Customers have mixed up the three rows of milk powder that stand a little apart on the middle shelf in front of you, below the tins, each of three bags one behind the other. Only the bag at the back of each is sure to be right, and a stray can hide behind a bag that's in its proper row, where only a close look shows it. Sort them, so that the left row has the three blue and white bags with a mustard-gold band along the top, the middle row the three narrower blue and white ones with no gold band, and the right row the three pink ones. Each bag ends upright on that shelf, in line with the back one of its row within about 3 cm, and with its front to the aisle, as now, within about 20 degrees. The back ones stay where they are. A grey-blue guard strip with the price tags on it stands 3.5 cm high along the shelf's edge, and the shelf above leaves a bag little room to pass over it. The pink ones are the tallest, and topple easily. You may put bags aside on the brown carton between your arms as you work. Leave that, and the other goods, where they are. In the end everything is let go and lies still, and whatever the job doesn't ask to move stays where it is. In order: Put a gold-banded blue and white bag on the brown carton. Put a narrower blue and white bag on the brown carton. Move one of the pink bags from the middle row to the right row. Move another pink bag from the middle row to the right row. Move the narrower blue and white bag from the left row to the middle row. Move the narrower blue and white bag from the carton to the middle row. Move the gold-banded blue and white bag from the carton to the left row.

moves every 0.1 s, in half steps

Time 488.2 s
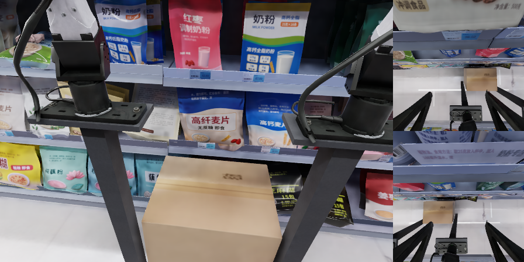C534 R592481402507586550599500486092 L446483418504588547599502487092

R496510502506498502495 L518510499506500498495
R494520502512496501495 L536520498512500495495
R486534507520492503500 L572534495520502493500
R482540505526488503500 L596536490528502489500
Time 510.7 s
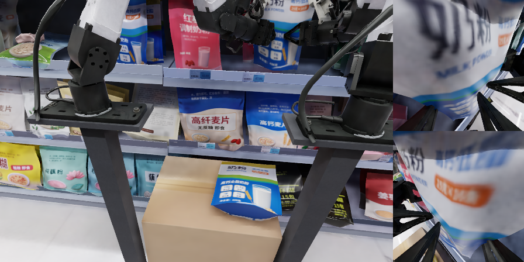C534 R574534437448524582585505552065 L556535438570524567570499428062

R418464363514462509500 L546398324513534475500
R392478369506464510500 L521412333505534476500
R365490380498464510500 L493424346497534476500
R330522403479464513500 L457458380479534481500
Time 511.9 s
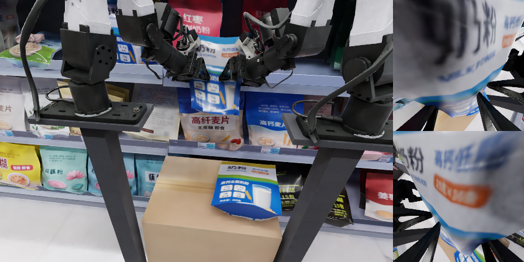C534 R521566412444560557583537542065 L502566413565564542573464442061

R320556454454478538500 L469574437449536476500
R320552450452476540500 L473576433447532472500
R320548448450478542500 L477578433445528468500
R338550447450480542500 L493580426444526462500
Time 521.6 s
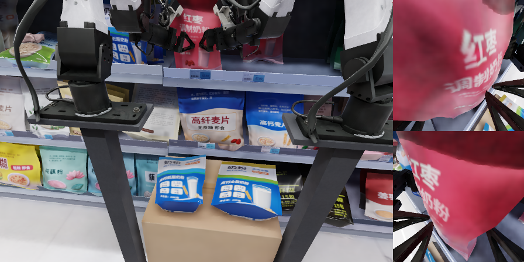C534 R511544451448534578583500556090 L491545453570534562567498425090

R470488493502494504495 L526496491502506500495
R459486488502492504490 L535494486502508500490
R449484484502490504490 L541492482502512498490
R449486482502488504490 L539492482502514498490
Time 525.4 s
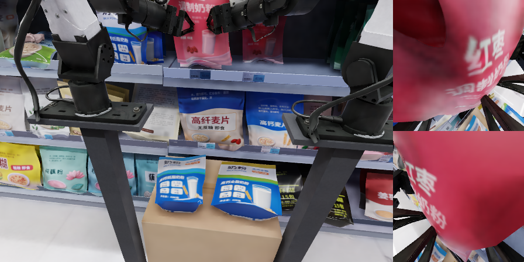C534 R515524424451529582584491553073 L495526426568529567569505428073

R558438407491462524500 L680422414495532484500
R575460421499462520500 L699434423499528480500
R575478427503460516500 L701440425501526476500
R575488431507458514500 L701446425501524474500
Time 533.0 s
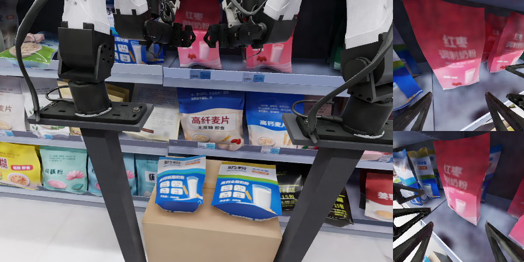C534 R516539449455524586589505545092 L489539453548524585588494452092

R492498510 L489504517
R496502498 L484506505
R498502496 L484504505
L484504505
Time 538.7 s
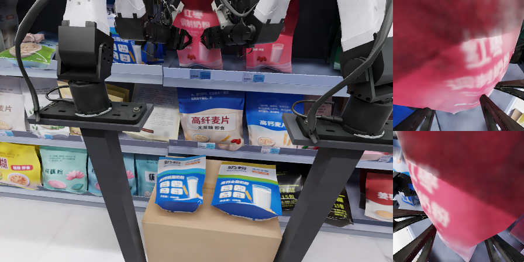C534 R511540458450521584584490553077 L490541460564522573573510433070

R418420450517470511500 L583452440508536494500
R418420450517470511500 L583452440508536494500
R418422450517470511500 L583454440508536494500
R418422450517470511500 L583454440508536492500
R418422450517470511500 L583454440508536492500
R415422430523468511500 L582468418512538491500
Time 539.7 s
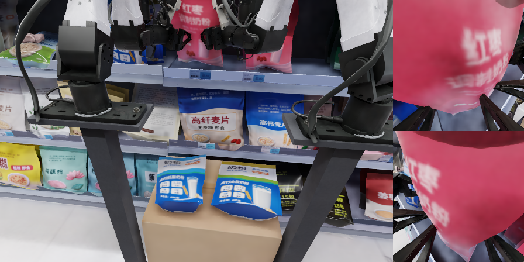C534 R510536449450509586584481551077 L490537451565508576574520435069

R400392370522456503500 L580438356508552498500
R402368372512456507500 L576412357502550498500
R406350374511458514500 L572390359504550496500
R410364374503460518500 L572404359498550494500
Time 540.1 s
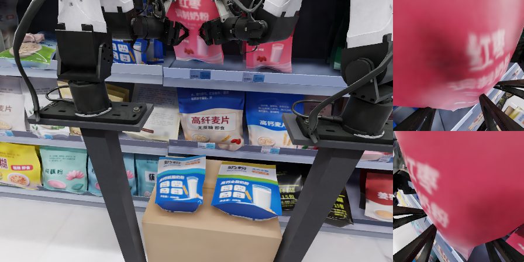C534 R509528438450514585583480552077 L488529440564514575574516434069

R414384372495460522500 L572426359490550494500
R447408376481460523500 L600428365482550495500
R479412383475458525500 L629412374482548491500
R523416395485458525500 L673416386487548489500
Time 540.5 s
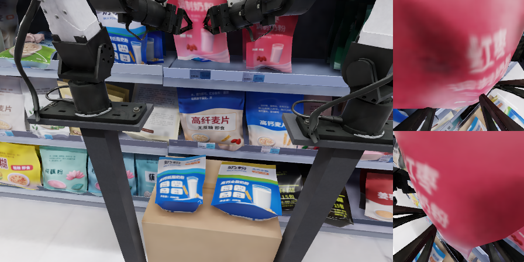C534 R514523426450528582583490554077 L493524428564529571573506432069

R554420408495458524500 L706422399493546484500
R570446413501458520500 L724436400499542480500
R572468415505454516500 L726446398501538476500
R571480419509452514500 L724452396501536476500
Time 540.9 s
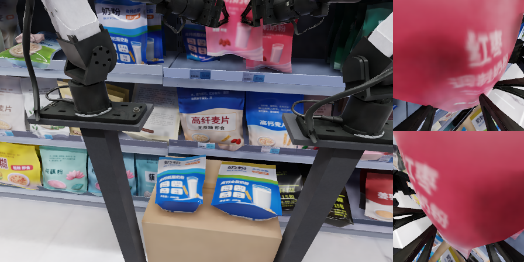C534 R540521420451531582585497552076 L519521422566528570571505430068

R569484419511450512500 L723450392499536476500
R569480427513450511500 L723448390497538476500
R571476437515450513500 L723446386497536476500
R544474460524450509500 L696448405505536476500
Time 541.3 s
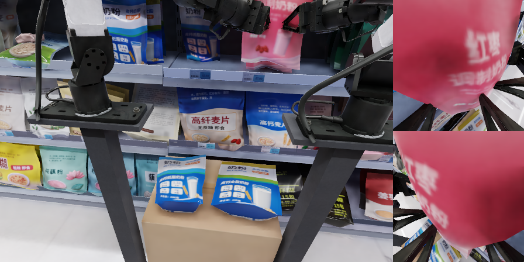C534 R566524414451532581586503551076 L545524417566529569571505430068

R517466485536450504500 L667446427513536475500
R474470499536454502500 L626444444515538475500
R446478502530456503500 L598446452513540479500
R428480491520458507500 L582446442509542482500
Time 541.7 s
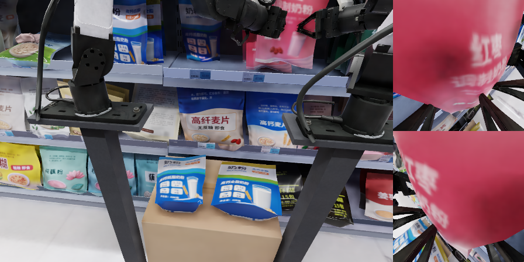C534 R575525419449525582584494554076 L553525420565523573573507432068

R425480479512460509500 L579446432507544484500
R425474473510462510500 L579442426505546484500
R425474473510462510500 L579442424505546484500
R425474471510462510500 L579440424505546484500
R425474471510462510500 L579440424505544484500
R425474471510462510500 L579442424505544484500
R425474471510462510500 L579442424505544484500
R419480478514460509500 L583444432511546483500
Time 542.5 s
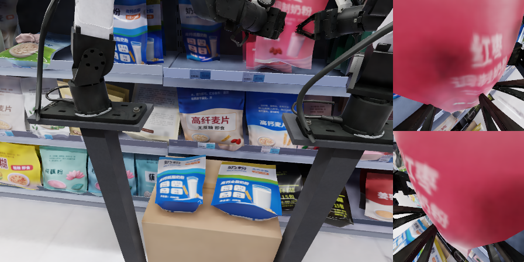C534 R575525420449524583584492554076 L553524421565522573573508433068

R415484484518458509500 L585446440515548483500
R410492496522456509500 L590456452523550485500
R406500502522454509500 L592466456528554489500
R402510506522452509500 L596474462534556493500
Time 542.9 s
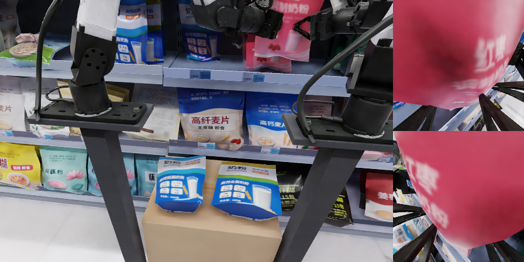C534 R575524427450513585583478552076 L554524428565512575574512434068

R398516506520452509500 L599476464538556494500
R400532510512452509500 L599492468530554495500
R405544514502452510500 L597506470520550495500
R404550508486452511500 L595514464502550498500
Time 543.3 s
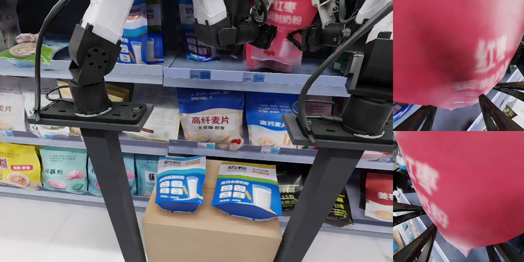C534 R576532436451508587583477550076 L555532438565507575573520435068

R404544502478454511500 L594514460488548499500
R404502498480456509500 L592470454480548493500
R404468496486456507500 L592432452477548485500
R402454494488456507500 L590424450475546481500
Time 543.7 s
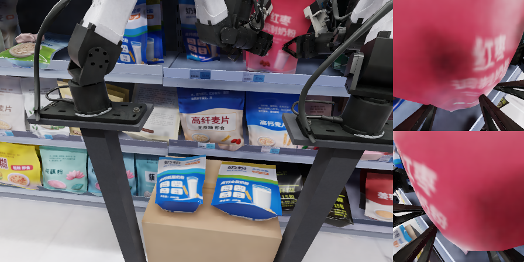C534 R577542441451524584585493552076 L556540444566523572571513431068

R404448494490458506500 L590418448475546481500
R402470492490458510505 L586448444475542483500
R401492486489458515500 L581480440475540487500
R401498482491458516500 L579486436477538487500
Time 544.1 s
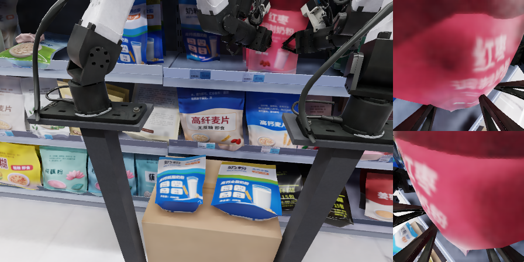C534 R577543444451533581585499552075 L556542447566533568571503429068

R403504480489460517500 L579492434479536489500
R405502474493460516500 L579488428485536489500
R405500470495462516500 L579486426489538488500
R404498466497462516500 L581484422494538490500
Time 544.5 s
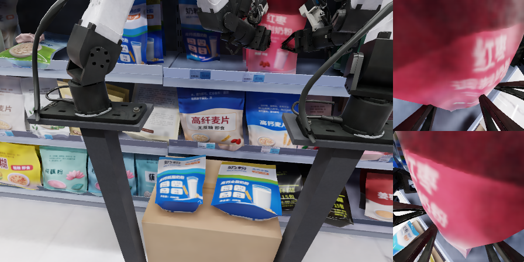C534 R577543445450535579585501553074 L556543448566536566571499430068

R404498466497462516500 L581482422496538490500
R404498466497462518500 L581482422496538490500
R404498466497464518500 L581482422496538490500
R404498466497464518500 L581480422496538490500
R404498466497462518500 L581480422496538490500
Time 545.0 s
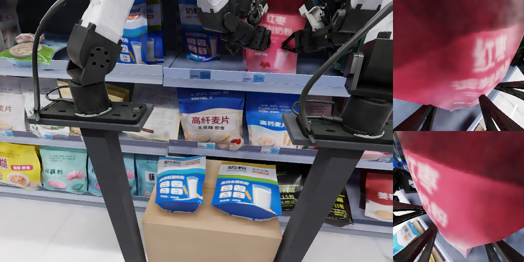C534 R577543445450535579585500553074 L556543448566536566572498430068

R426494463497468516518 L557474433498532490525
R446488462497474516518 L536468442500526492525
R486486459501488512510 L491476466502510494513
R532484457506506504500 L448486490504492498500
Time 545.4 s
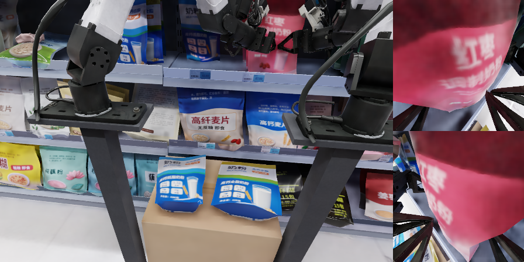C534 R576543443446534577583504556092 L556544445569536563569496427092

R537482436510508506500 L439476473508490494500
R533476422512506505500 L436466455512488491500
R501472396510502508500 L448464420512488491500
R477472377510500508500 L461468392508488492500
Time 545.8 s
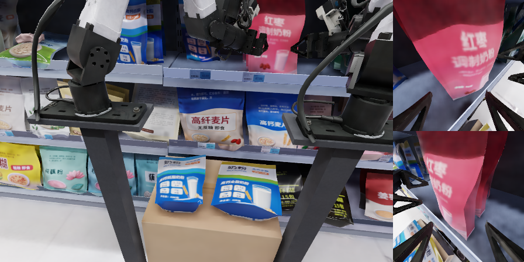C534 R582542431450530582586505551092 L548543438568530567571497429092

R452472366510504510500 L464468365506486490500
R440474365511508512500 L454464358505482486500
R396486410503504514500 L402470412504480490500
R362498458495502514500 L356480468502480494500
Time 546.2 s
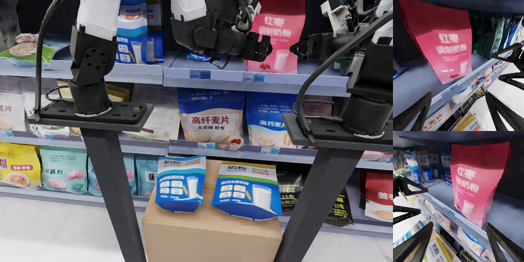C534 R570537414450521584586499551092 L541539417568524569572496430092

R348510495487502515500 L330486507500480498500
R362518508483512513500 L330490513500484498500
R375510528486518511500 L344492503500492500500
R380502539490522508500 L352496495
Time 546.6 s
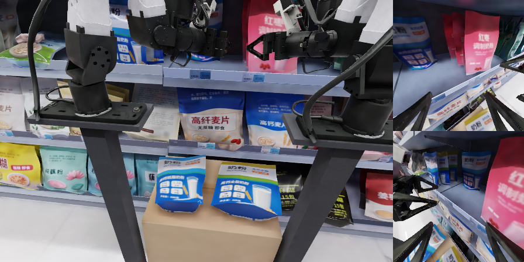C534 R540538414440522577579504561092 L512538423558524578581495441092

R384494545494522506500 L357498490500502502500
R384492545496524504500 L363498488500504502500
R384500537494522504500 L369500484500508502500
R381500535496520502500 L373504480500510502500
